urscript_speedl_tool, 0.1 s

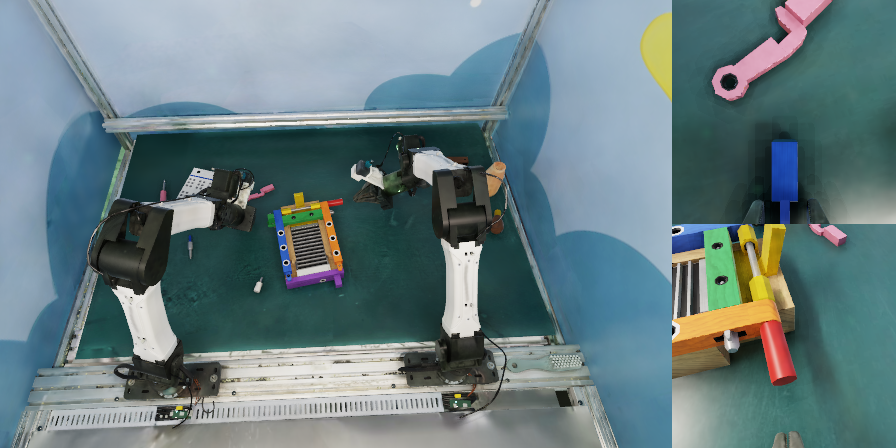R 62 886 646, -82 57 0, 2 3 100, 0. L -246 927 610, 14 86 49, 96 0 -27, 21. Camera 946, 0 84 54, 100 0 0

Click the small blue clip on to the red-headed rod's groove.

speedl(in_tool([0.000, 0.000, 0.000, 0.00, 0.00, 0.00]), a=5) # right
rq_move(255) # right
speedl(in_tool([-0.007, 0.000, 0.001, 0.00, 0.00, 0.00]), a=5) # left
rq_move(200) # left
